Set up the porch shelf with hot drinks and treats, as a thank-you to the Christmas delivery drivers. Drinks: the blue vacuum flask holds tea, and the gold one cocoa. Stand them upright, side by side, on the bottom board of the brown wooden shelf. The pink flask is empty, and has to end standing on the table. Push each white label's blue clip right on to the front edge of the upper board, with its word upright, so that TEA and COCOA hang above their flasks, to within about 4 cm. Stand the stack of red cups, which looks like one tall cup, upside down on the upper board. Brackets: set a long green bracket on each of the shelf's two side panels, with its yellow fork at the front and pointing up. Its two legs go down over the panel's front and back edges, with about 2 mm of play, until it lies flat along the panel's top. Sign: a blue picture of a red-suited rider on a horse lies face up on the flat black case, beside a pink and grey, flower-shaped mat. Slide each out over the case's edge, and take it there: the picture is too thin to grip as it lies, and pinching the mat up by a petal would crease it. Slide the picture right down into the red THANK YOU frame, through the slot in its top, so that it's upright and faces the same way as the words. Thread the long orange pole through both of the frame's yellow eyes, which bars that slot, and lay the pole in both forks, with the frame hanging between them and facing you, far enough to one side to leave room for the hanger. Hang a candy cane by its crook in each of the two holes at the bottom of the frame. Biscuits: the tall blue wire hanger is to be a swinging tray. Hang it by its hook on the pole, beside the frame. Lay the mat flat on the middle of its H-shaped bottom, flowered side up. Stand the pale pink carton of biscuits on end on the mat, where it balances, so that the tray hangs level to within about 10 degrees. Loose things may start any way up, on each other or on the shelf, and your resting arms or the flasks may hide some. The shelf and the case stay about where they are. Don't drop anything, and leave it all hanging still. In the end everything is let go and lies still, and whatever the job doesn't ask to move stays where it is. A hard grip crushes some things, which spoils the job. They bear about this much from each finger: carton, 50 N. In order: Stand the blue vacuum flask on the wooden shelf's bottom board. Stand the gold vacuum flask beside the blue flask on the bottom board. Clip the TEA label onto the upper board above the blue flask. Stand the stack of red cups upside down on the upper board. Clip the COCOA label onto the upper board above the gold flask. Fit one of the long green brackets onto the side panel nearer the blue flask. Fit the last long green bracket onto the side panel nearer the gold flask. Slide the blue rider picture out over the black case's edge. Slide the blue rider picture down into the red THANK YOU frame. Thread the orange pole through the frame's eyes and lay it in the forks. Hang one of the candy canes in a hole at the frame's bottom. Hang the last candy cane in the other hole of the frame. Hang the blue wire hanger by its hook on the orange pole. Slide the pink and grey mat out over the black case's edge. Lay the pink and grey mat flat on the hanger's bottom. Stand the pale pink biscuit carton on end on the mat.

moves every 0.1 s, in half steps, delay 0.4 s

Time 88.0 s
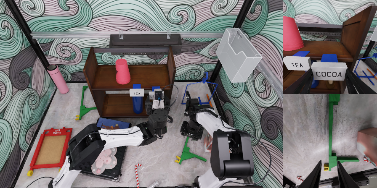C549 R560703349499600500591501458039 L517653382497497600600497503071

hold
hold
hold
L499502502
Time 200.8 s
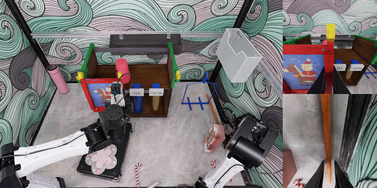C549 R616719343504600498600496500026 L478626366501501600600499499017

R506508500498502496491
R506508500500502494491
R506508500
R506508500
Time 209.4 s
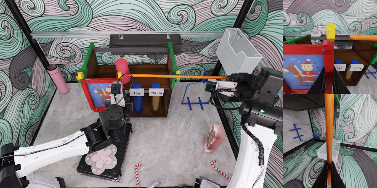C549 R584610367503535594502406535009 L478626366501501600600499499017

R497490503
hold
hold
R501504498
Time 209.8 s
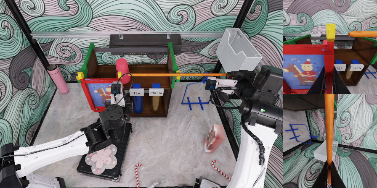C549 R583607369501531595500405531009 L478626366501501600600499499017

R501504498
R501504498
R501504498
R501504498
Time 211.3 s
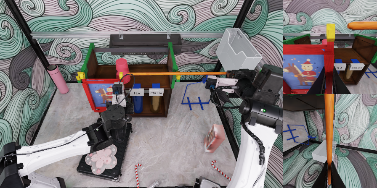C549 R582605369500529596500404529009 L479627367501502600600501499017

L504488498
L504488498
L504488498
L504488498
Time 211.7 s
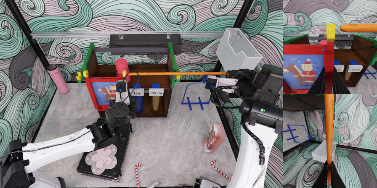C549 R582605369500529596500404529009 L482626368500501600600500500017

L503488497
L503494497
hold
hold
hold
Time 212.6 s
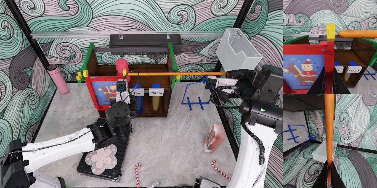C549 R582606369500529596500404529009 L482625368500501600600499500017

L507498498
L509496495
L511496493
L511498493
L508500494
L508500491
L503500490
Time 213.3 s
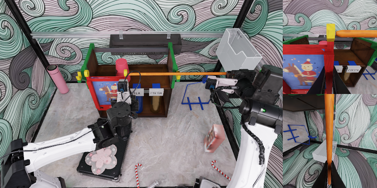C549 R582606369500529596500404529009 L484625367500501600600499500017

L502498488
L499498492
L501498493
L505498497
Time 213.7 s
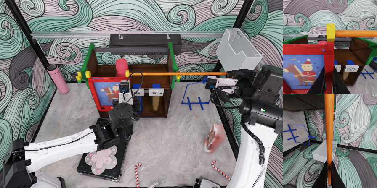C549 R582606369501530596500404530009 L485625366501501600600499499017

L507498501
L509498502
L507500504
L504500501
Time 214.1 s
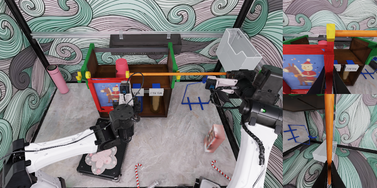C549 R582606369500530596500404530010 L485625365499501600600500501017

hold
hold
hold
R497500500500502500492
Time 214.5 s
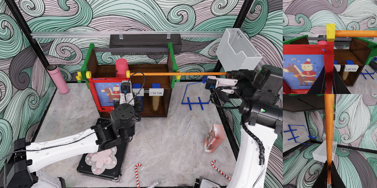C549 R582606369500530596500404530009 L486625366499501600600500501017

R496500502500506500492 L499500502
R487500500500510500492 L494500500
R481498497500516500492 L492500501
R473496495501516498492 L487500500
R470494496503516500492 L484502500
R469496497503516500492 L482502500
R467496499503514500492 L477502499
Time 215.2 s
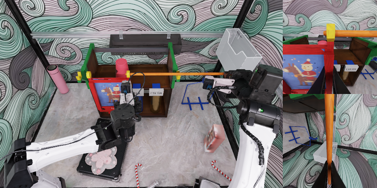C549 R579607369500531595501405531009 L486625366499501600600500501017

R466494500504514501492 L473500498
R466492500504514501492 L467498499
R464490499506514502492 L467496499
R464488499506514502492 L469496500
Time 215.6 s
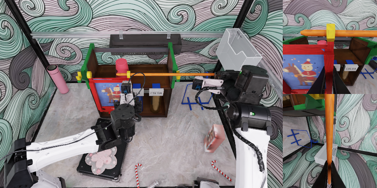C549 R570607369502531595501405531009 L486625366500501600600500500017

R464488499506514502492 L470496498
R464488499506512502492 L470498498
R462490502506512502492 L469498500
R459490505506510502492 L469498500
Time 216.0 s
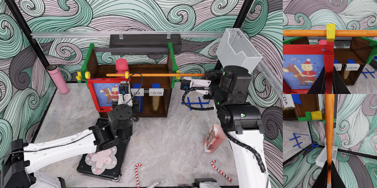C549 R561608369502531595501405531009 L484626366500502600600500500017

R452492507503506503492 L469500500
R448492506503502503492 L472500500
R458488504504498501492 L474498499
R467486501504496501492 L476494501
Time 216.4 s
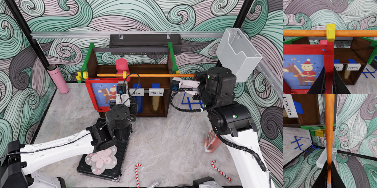C549 R552607368503530595501405530009 L482626366500502600600500500017

R484484500 L480494499
R489484501 L480494499
R492486501 L483496499
R492486501 L483496499
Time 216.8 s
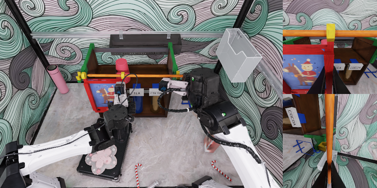C549 R543609369502531595501405531009 L480627366500502600600501500017

R494484500 L484494500
R494484500 L489494501
R496486499 L494496500
R498490499
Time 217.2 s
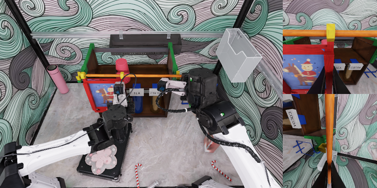C549 R542609369502530595501405530009 L480627366501502600600501499017

R500496500 L500504500
L500504500
L500504500
hold
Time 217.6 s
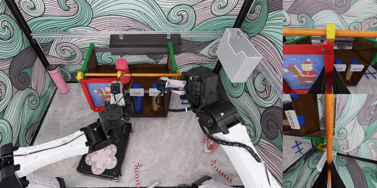C549 R542607369501529596501404529009 L478625366500501600600499500017

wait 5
R497496500
R497494500500500497492
R496492502
R497492503
R499496502
hold
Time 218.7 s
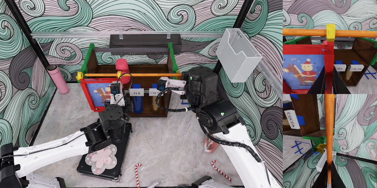C549 R542607369501529596500404529009 L478625366500501600600498500017

hold
hold
R497498500
R496498502
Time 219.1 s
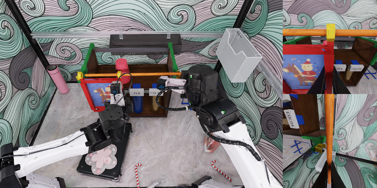C549 R541606369501530596499404530009 L478625366500501600600499500017

R492498501
R490500499
R489500501
R487500500500500500492
R486500501
R486500501
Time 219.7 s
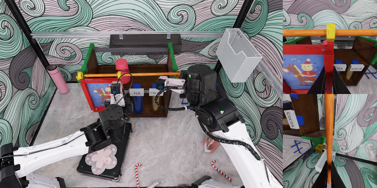C549 R540606369501530596498405530009 L478626366500501600600499500017

R484502500
R484502500
R484502500
R482504500
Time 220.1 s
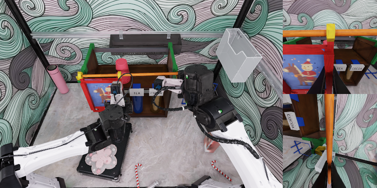C549 R539605369501529596498404529009 L478626366500501600600499500017

R483504501
R483504501
R486504501
R489506501 L503502500
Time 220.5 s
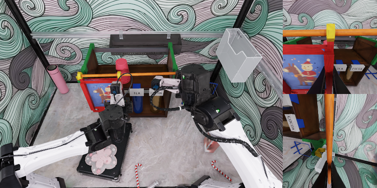C549 R537605369502529596498404529009 L477626366499501600600499501017

R494504500 L503502500
R497504500
R497504500
R497504500
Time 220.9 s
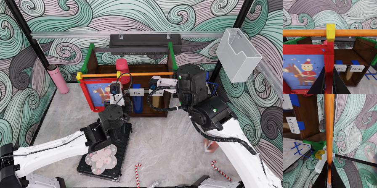C549 R534605369501529596498404529009 L477625366499501600600498501017

R496504502
R497504500
hold
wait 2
R496502502 L502502501
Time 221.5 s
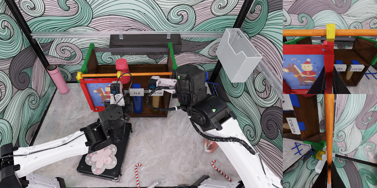C549 R534605369501529596498404529009 L478625366500501600600499500017

R492500504499502502492
R479500506 L502500507
R471498510500504503492 L502500510
R464498512 L501498514
R460498513503502503492 L503496515
R464496514 L506498518
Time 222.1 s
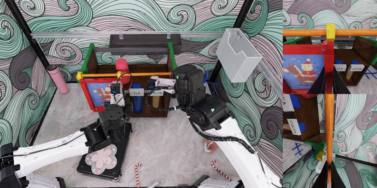C549 R533606369501530595499405530009 L478626366500501600600499500017

R466496516503500503492 L509498521
R479498519 L511500525503500500490
R488500521 L511500527
R496500523 L512502529
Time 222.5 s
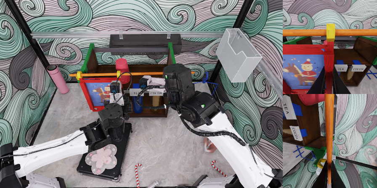C549 R525607371500531595499405531009 L477626367499501600600500501017

R498502527 L511504530
R498506524 L509506526
R496510520 L508510522
R494512516 L507512516
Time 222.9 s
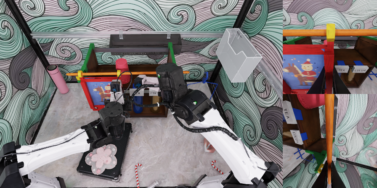C549 R522608373500531595499405531009 L477627369499501600600500501017

R497514513 L505516512
R501516508 L505518509
R503518505 L504522508
R506518502 L505520507
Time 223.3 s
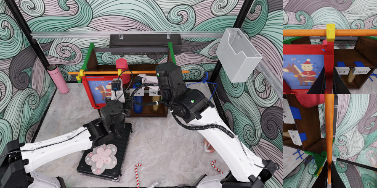C549 R522609376501531595500405531009 L477629372500501600600500500017

R507516501 L506520505
R507516501 L505520504
R507516501 L503520505
R507516501 L505520504
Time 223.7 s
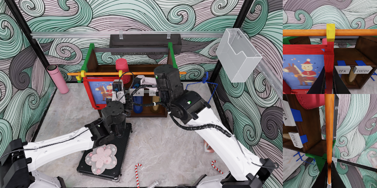C549 R521612377500530595500405530009 L477631373500501600600501500017

R508514499 L505518504
R508510499 L505514504
R508506499 L505510504
R510506501 L505510504
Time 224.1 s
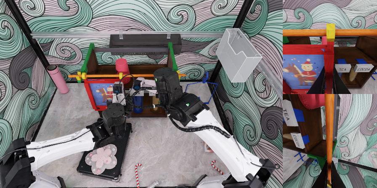C549 R521615377500531595500405531009 L477634373500502600600501500017

R510506501 L505510504
R510506501 L505510504
R508506499 L505510504
R508506499 L505510504
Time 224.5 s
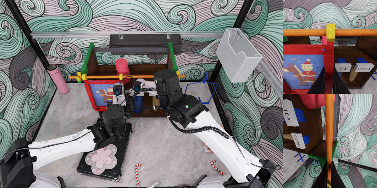C549 R521616377500530595500405530009 L477635373500501600600501500017

R506506500 L505508504
R506506500 L503508503
R504506498 L502508501
R504506498 L500508500
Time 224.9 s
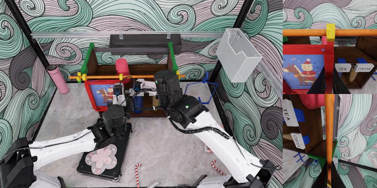C549 R521616377500529596500404529009 L477635373500500600600500500017

R504506498 L500508500
R504506498 L499508502
R503506500 L499508502
R501504498 L500506500
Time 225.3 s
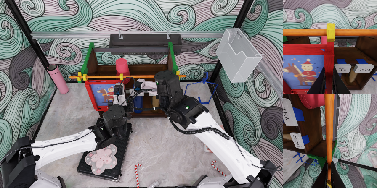C549 R521616377500528596500404528010 L478635373500499600600500500017

R501504498 L500506500
R501504498 L499506502
R501504498 L499506502
R503504500 L500506500
R501504498498500499526 L500506500498500499520
R501504498498500499526 L499506502498500499520
R503504500498502499520 L499506502500500500518
R497496503 L498488499
R497492503 L497476497505500497500
R496490505 L496474499507500495500
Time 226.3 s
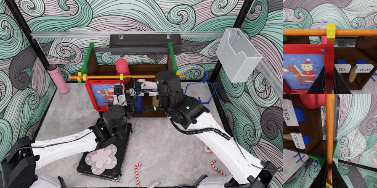C549 R521617377499530596500404530024 L478637374500500600600500500027

R499490504 L496474499505500494500
R499490504 L497474497505500494500
R499490504 L497478497
R499492504 L497478497
R499494504 L497480497
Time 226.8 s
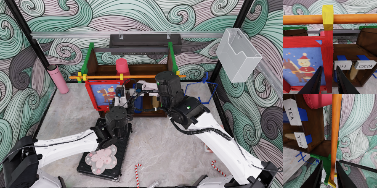C549 R522618376499531595500405531034 L478640374500502600600502500036

R497498503 L498484499
L500488500
L500496500
L500500500
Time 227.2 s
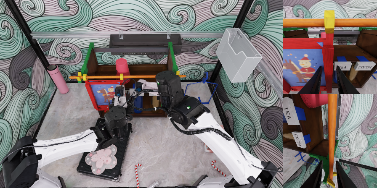C549 R522617377500530595501405530034 L478638374500501600600500500036

hold
hold
R500496497
R500494494 L500502497
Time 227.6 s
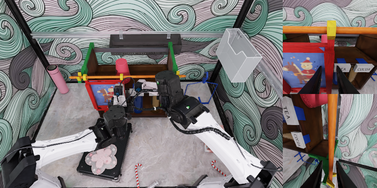C549 R522617377500530596500404530034 L478636373500500600600499500036

R500490487 L499502492
R503486481498500499500 L500502484
R506484471 L500504479
R511486462 L499508476
R513490453497504497500 L499516470
R518486447497506500500 L499522467495498506500
R523490441495508503500 L496526465495496506500
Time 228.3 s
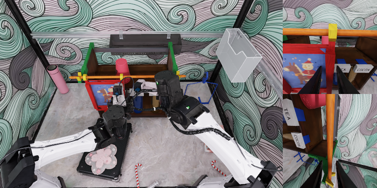C549 R521616376500529596500404529034 L478635373500499600600498500036

R527496439491510508500 L494526464495496506500
R527514434482516521505 L494536461493496512500
R524532431476522535505 L494544458489498517500
R511558428467528548507 L492564454476510532500
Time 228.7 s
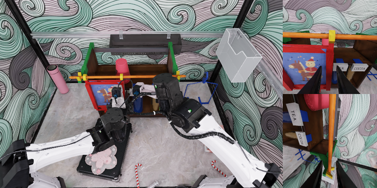C549 R520615371500530595498405530034 L478633369501498600600496499036

R505580426462534557505 L484584450466520544500
R489606423458538559507 L449582455457528548500
R478626424454540558505 L423578458454532545500
R469646422449540554507 L395578467451534543500
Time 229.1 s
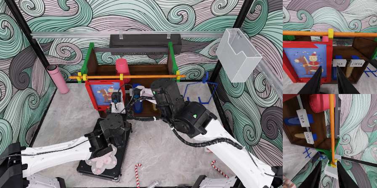C549 R520616362501536593509407536039 L478634363501500600600499499036

R466660419446542552505 L374582475448532540500
R461666415443544552508 L375590478447532542500
R458664413442548553505 L383594477444536542500
R458660413442552553506 L389590480445536540500
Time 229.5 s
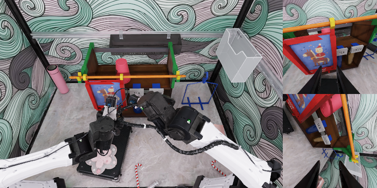C549 R514628351498552585539422549048 L469637356513515598598514485036

R457656411441554552500 L391576484448534534500
R452654410442558550500 L387554491450530528500
R445650410443560552500 L385538497454524521500
R442648410443564549500 L379530511457514514500
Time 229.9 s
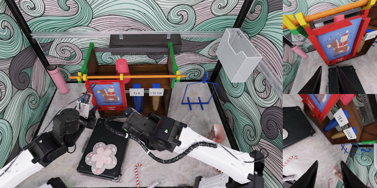C549 R505651339497571570564448556057 L443640355515534593595523477036

R444646411443566549500 L377534522460504508500
R465642426448562534500 L403532525467500501500
R487640437454556521500 L429522522477498499500
R512612458464542506500 L471514510487502497500
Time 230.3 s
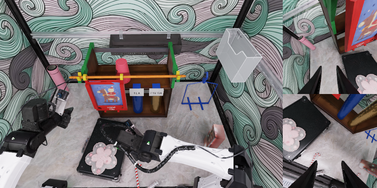C549 R497674327493586551585479548060 L416643356508552585591530473036

R527586471474530497500 L495508503493506496500
R525548482484518494500 L504512501494506495500
R523526485490512494500 L506516502494504495500
R523518488491508492500 L503514503494502495500
